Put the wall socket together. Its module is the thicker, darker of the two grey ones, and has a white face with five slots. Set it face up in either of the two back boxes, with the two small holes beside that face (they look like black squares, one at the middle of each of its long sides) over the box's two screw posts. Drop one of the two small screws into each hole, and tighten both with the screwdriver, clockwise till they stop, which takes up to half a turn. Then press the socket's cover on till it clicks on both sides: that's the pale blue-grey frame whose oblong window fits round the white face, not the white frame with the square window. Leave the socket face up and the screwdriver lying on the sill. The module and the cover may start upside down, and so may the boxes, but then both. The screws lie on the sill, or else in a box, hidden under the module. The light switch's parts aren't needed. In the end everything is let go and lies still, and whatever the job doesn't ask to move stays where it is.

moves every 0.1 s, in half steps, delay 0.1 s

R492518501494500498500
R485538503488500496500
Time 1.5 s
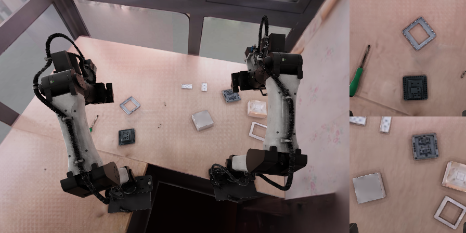C561 R564641363496589545599500511094 L427639350496588547599499510094

R464574505475498493500
R450600509467496490500
R437622512459494488500
R435632512457494487500
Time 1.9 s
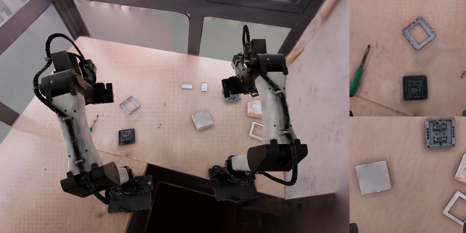C561 R554655362495596528598500519094 L427639350496588547599499510094

R433636511455494486500
R433636508455492486500
R431634504455490486500
R430636499454490487500
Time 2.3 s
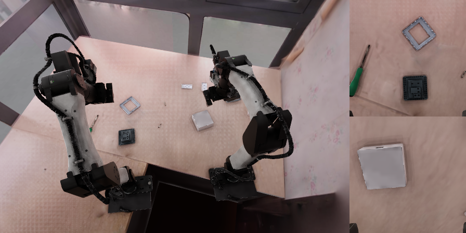C561 R541678363499600501596501528094 L427639350496588547599499510094

R438624495455490486500
R446614491457492487500
R465586490466496489500
R480558497476500492500
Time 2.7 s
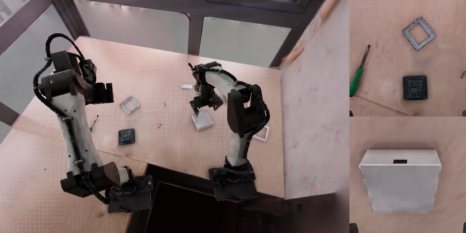C561 R532699363508597477594500535094 L427639350496588547599499510094

R489522501488502496500
R493502502494502498500
R494494498
R495494496
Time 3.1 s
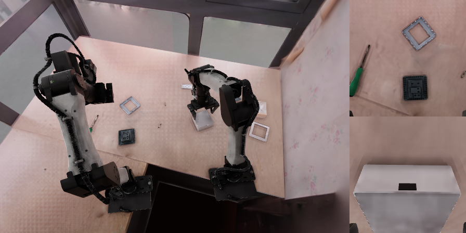C561 R532703363510596474593500536094 L427639350496588547599499510094

R496494495
R496494495
R497496490494502498500
R501498486492502497500
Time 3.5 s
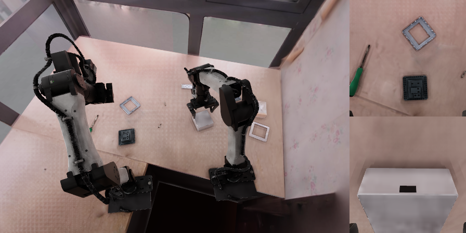C561 R531702365509596475594500535094 L427639350496588547599499510094

R502498484492502497500
R504496488494502498500
R502496491
R502498494
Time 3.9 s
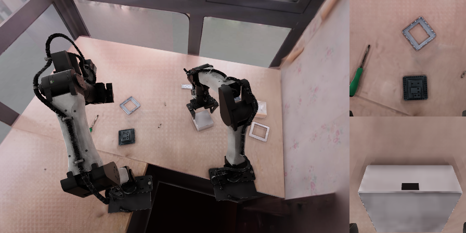C561 R531702363510596473594500534094 L427639350496588547599499510094

hold
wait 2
R507510498497498498500
R512520497492498497500
R514530495491498495500
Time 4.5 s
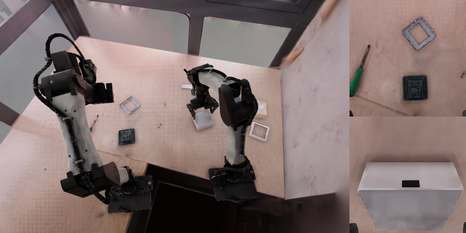C561 R531703363510595471594500534094 L427639350496588547599499510094

R515534494489498494500
R511534496489496494500
R510534497488496496500
R508532499490498497500
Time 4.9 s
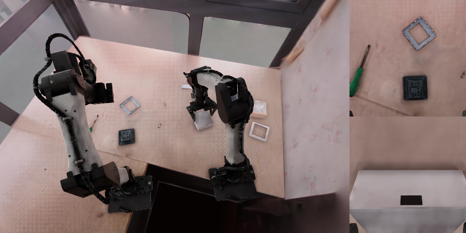C561 R532708361513593465594500534094 L427639350496588547599499510094

R506526502492498497500
R505514506
R505506506
R505502506
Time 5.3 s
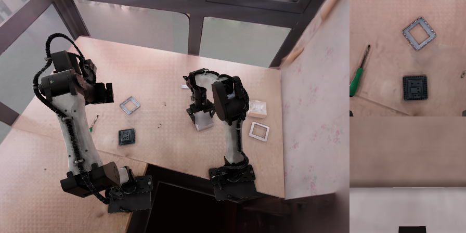C561 R532711361514591462594500534094 L427639350496588547599499510094

R506502505
R505502506
R506502505
R505502504
R505502504
R505502504
R505502504
R503500502
hold
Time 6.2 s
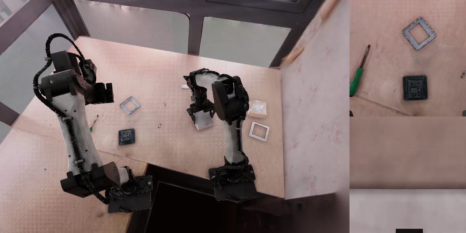C561 R532711361514591462594500535094 L427639350496588547599499510094

hold
hold
R500500503501498498460
R500500503501498498460
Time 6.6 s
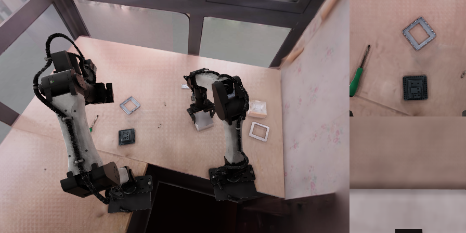C561 R532711361514591462594500535090 L427639350496588547599499510094

R502500501500498500460
R500500500500500500460
R500500500500500500460
hold
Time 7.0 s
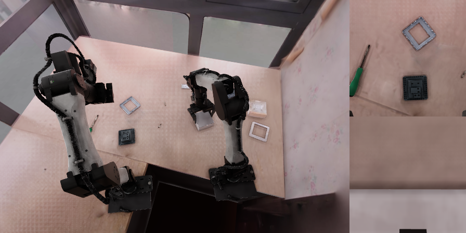C561 R532711362514591462594500535085 L427639350496588547599499510094

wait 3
R495482504508500506490 L528500509501516488500
R490464510517500514490 L558498517503530480500
R473438522536498535490 L598496533507552462500
R455414536554496557490 L628488544508568451500
R440392545573490582490 L656480553512580439500
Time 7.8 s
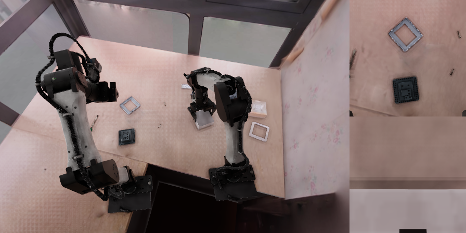C561 R532707363510595469593503536085 L433641354510588547599490498094

R427384555585482599490 L672474555516588431500
R424382555594472601490 L682472553516588424500
R421376560602464600490 L680468552517586419500
R418366560612454594490 L675464552517580419500
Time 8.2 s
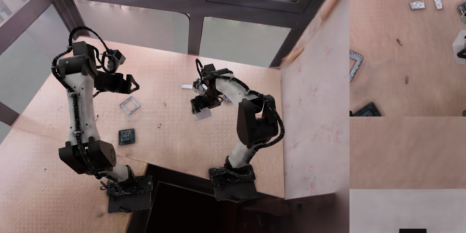C561 R526690366467594508584525548085 L459642366557574535580458457094

R419352559621448589490 L668462552518574418500
R421340555633442580490 L648462551518560425500
R426328546640438574490 L627464548517548432500
R431322537649434563490 L600468537514532450500
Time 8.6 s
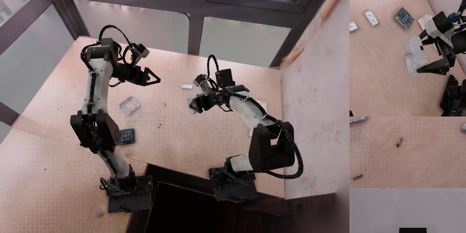C561 R519677371433564538563522574086 L481643376585550513546438436094

R436316524656432553490 L582474528513520464500
R441322510659432543490 L569480508508512476500
R447326497665432535490 L564492496502510481500
R449348494657436526490 L544496489497506485500
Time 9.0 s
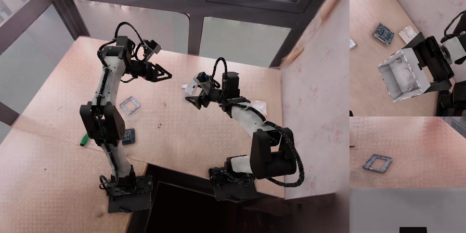C561 R513664377416529545545492589086 L491644379591542508535438430094

R451372488649438517490 L527482488500504487500
R460398487623450512490 L513468490503504487500
R468416485598462508490 L509464485504504488500
R480418480575474505490 L509466482503504490500
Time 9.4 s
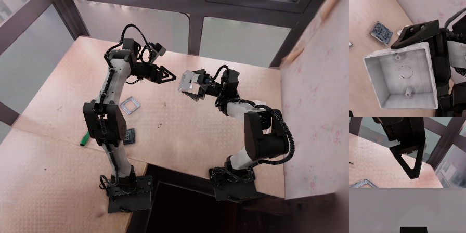C561 R507656381405502532527452583086 L495647380591541507534436431094

R488424476558482504490 L509466482503504490500
R492438474543486503490 L508470483503504490500
R494452475533488503490 L507478488502504491500
R494456478529490502490 L506492492
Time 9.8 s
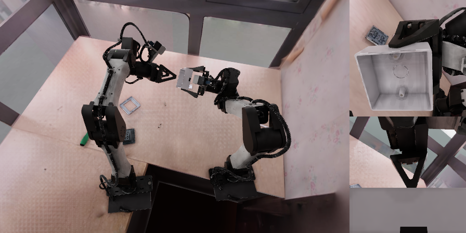C561 R506651381404498528524441577086 L495642378593537507531436429094

R494458478526490502490 L504502498
R496462482523492503490 L501506498
R497468485520494503490 L500506500
R499474489514498501490 L499506502
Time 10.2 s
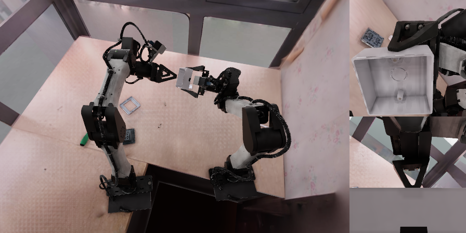C561 R505648379403495524522436574086 L496642378593535506529435430094

R498482493509500502490 L499504502
R498488496
R498492499
hold
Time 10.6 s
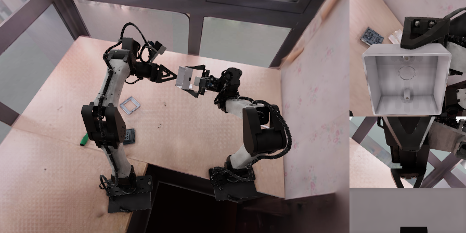C561 R505646378403493523521433571086 L496642378593535506529435430094

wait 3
R500502503
R500502503
R500502503 L509502512504494501500
R500504503 L516502522509488502500
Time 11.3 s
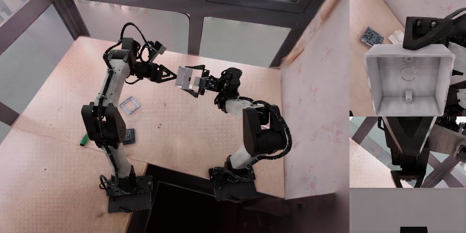C561 R505646378403493523521432570086 L496642378593535506529435430094

R502504504 L525502514507488501500
R502504504 L525498507509488502500
R500504503 L525498504507494501500
R500504503 L524502506505498504500
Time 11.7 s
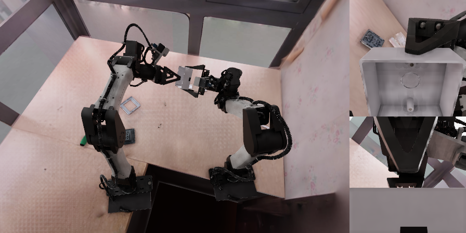C561 R505646378403493523522432570086 L500644377594534508530435430094

R502504501 L523506510502500504500
L523512510501502506500
R500504500 L523514513
L526516512499504504500
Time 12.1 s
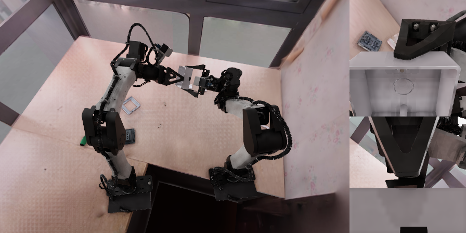C561 R505646378403493524522433570086 L503644377593535508530436429094

L524514511
R498500496 L523512510
R498500493 L521512506
R498500493 L521512506
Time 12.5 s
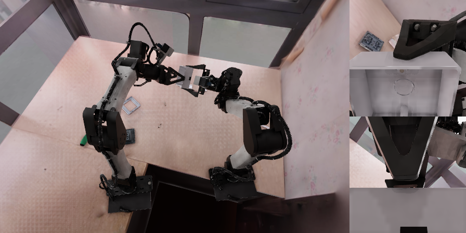C561 R506646379404493526523433571086 L503645378593535508530436429094

R498500493 L521512506
R498500493 L521512506
R496500492 L518512504
R493500489503494500490 L513510500
R490500487503492500490 L510510497
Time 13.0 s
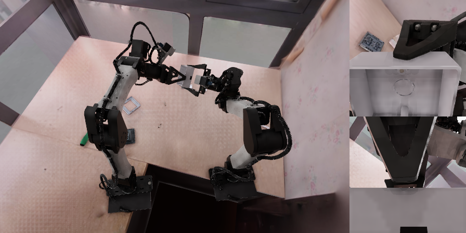C561 R507646380404493528525434571086 L505645379593536508530437429094

R490498487503492500490 L510508497
R491498488503492500490 L510508497
R491498488503492500490 L510508497
R491498488503492500490 L510508497
R490498487503492500490 L510508497
R491498488503492500490 L510508497
R491498488503492500490 L510508497
R491498488503492500490 L510508497
R491498488503492500490 L510508497
R491498488503492500490 L495506494
R491498488503492500490 L479502488494504501500
R491498488503492500490 L467498487494504501500
R492498491506494499490 L456492488
R496498495 L451488498498500499500
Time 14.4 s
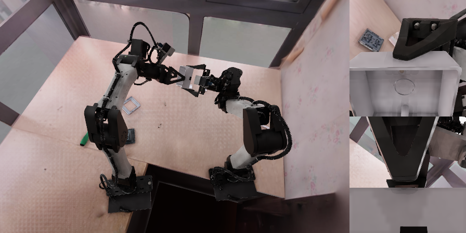C561 R505646378403493524522434572086 L503645377593537505530436429094

L448484505
R507502508 L457488507
R516504522497512500490 L462492503
R516504525497514500490 L466496501498494496500
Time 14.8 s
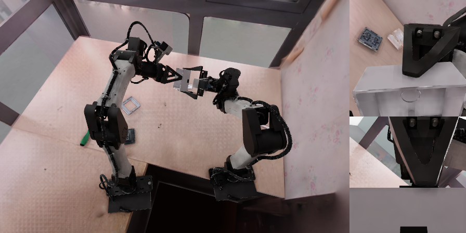C561 R503645375402493517517432571086 L501643378593537504528437428094

R513504523497512500490 L472494501498494496500
R513504523497512500490 L472494501498494496500
R511504521497512500490 L470496499497494498500
R508504516497510500490 L477498497497496498500
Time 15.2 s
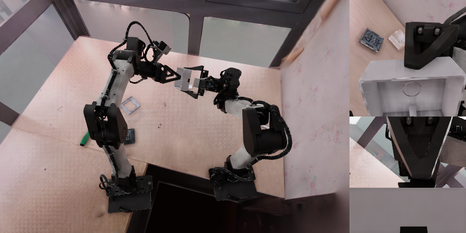C561 R504645376402493519519432571086 L499643379593537505529437428094

R503506510497506500490 L488498493
R501506506 L497498490
R500506503 L499496492
R500506500 L499494494
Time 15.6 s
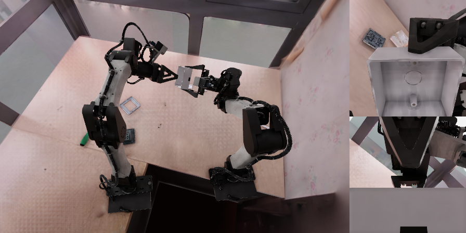C561 R505645378403493523522432570086 L497643379593536506529436429094

R500506500 L498494496
R500504500 L500494497
R500504500 L500494497
L498494499
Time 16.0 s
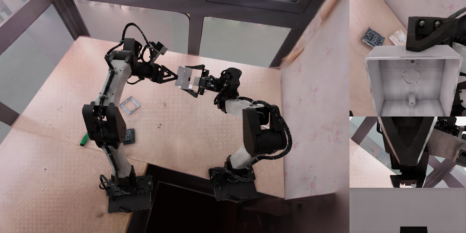C561 R505645378403493523522432570086 L497644378593536506529436429094

L498494499
hold
hold
hold
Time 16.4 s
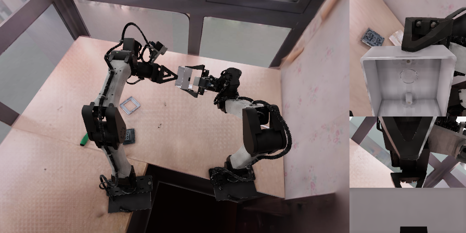C561 R505646378403493523522433571086 L497643378593536506529436429094

hold
L509500507502494501500
L520502513504490501500
L527506511502490501500
L532508515504492501500
L536514515505498504500
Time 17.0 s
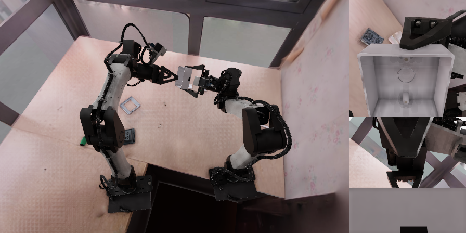C561 R505646378403493523522433571086 L498643377594534508530434431094

L535518514504502505500
L532518515504502505500
L532520517504502505500
L530522521502502507500
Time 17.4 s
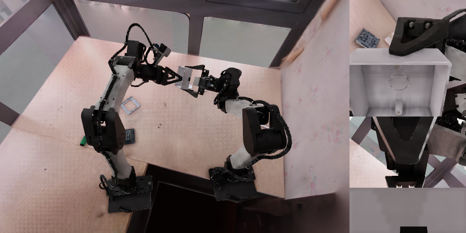C561 R505646378403493523522433571086 L502643375594534506528434430094

L530526523501502506500
L523526526501500506500
L518524529501498506500
L515520529504498505500
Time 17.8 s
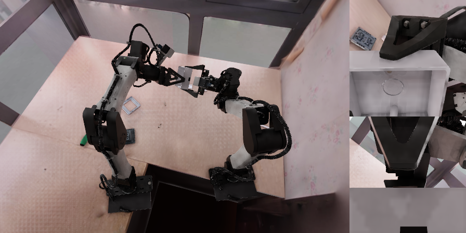C561 R505646378403493523522433571086 L504644375594534504527433430094

L514520528504498505500
L514520528504498505500
L514520528504498505500
L512518524504498505500
R496498495 L507514521504498505500
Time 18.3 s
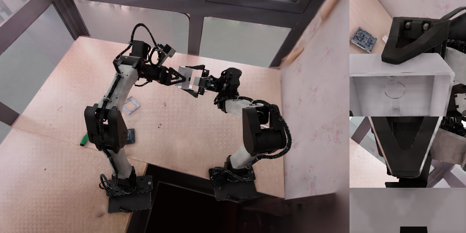C561 R505646379403493524522433571086 L505645376594534503527433430094

R495494494 L502512517504496505500
R496494492 L497510513504496505500
R496494492 L497510510
R496494492 L495510509
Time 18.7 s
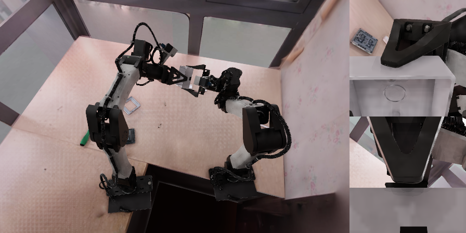C561 R506647380404494526523434571086 L506645377594535503527434430094

R496494492 L497508508
R495494491 L495508506
R496494492 L498508506
R497494490 L499508504
R497494490 L499508504
R496494489 L498506503
R497494490 L498506503
R497494490 L498506503
R497494490 L498506503
R496494492 L498506503
R496494492 L498506503
R496494492 L499506502
R496494492 L498506503
R496494492 L498506503
R496494492 L484502498499500502500
R496494492 L468500493
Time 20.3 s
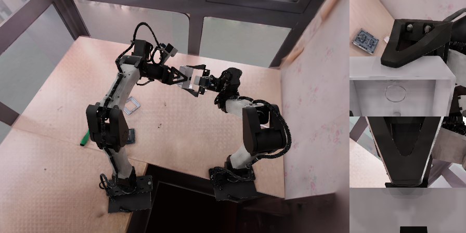C561 R506647380404494526524434571086 L506645377593535504527435429094

R498494493 L456494491
R499494494 L446488494
R504494498 L442484503
R509496502 L440482509498494499500
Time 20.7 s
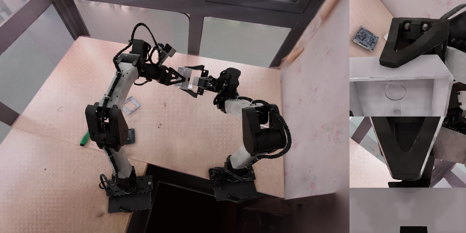C561 R504647378403494524522434571086 L504644376593536502527436428094

R509496505 L449490506496494499500
R511502516497508500490 L469490491491498495500
R512522537486516502490 L499470466490506490500
R511530544482518501490 L510454457491508485500
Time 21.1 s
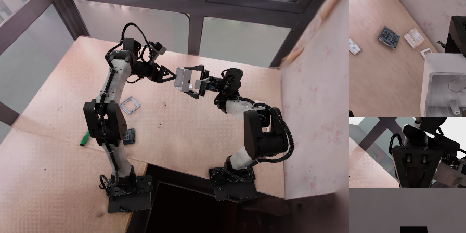C561 R504642373401492515516427566086 L494649384590543511537441428094

R508530542482518501490 L512450456491508483500
R508526539482516501490 L512450456489508481500
R507518531486514502490 L513450457489508481500
R506512522490512500490 L512450459491508483500
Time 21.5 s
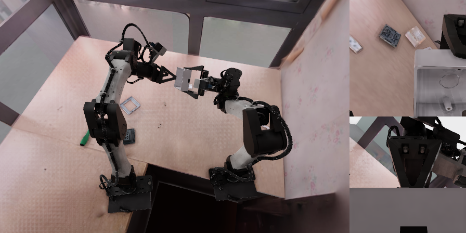C561 R504645375402493518518430570086 L494649383590543510537440429094

R505504514494508501490 L511452466495508484500
R505500506 L509460472497506485500
L509476482499506489500
L506492492498504493500
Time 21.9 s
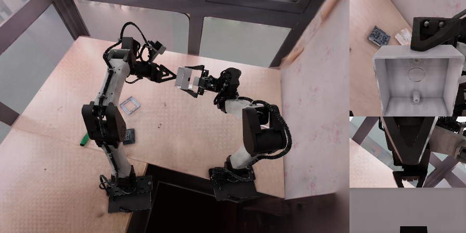C561 R505646378403493523522434572086 L495643379592538507532437429094

R498496496 L504504498
R498496496 L502508501
R498496496 L502508504
R498496496 L501510506
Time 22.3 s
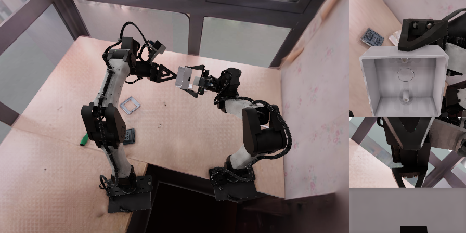C561 R505646378403493524522434572086 L496642378593536506529436429094

R498498496 L499510504
R498498496 L499508504
R498498496 L499508504
R498498496 L499508504
R498496496 L499508504
R498498496 L499508504
R500498497 L510510513500494500500
L520512520501490498500
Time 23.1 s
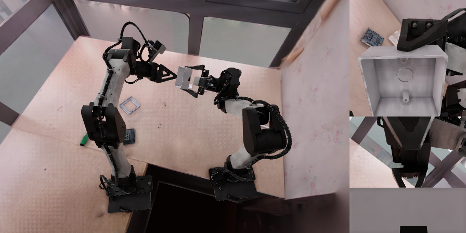C561 R505646378403493524522434572086 L496642378593536506529436429094

L527516514498490499500
R498498496 L528506504503492500500
R500498497 L526492500507496501500
R500498497 L524486498509498502500
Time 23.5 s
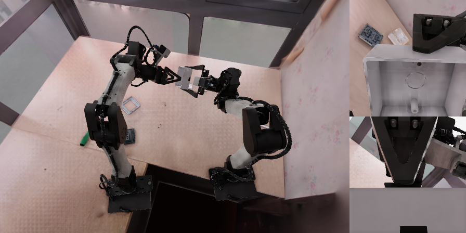C561 R505646378403493524522434572086 L501647378594535504529431433094

L522490502508500503500
R500498497 L523494500508502503500
L526498500506504502500
L530500501505504504500
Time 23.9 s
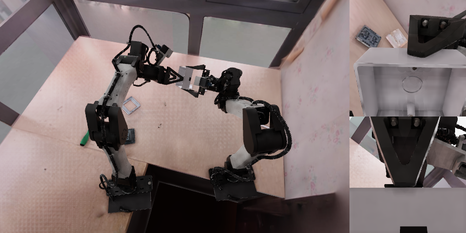C561 R506646378403493524522433571086 L503647378594535504528431433094

L529500502505504504500
R496498499 L529500502505504504500
R496500499 L523502503
L506502512
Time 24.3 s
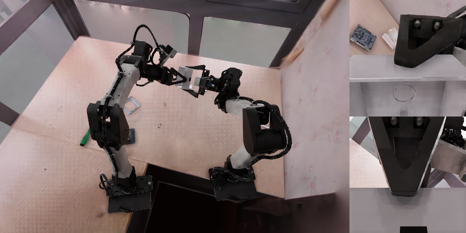C561 R505646378403493523521433571086 L506647377594535501526432431094

L499498514504496501500
L499498514504496501500
L497500513504496501500
L499500512503496502500
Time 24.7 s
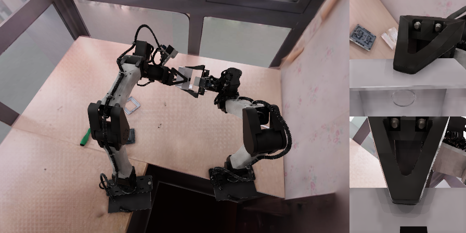C561 R505646378403493523521433571086 L507647377594535501526432431094

L498502509
L498500506
L499500504
hold
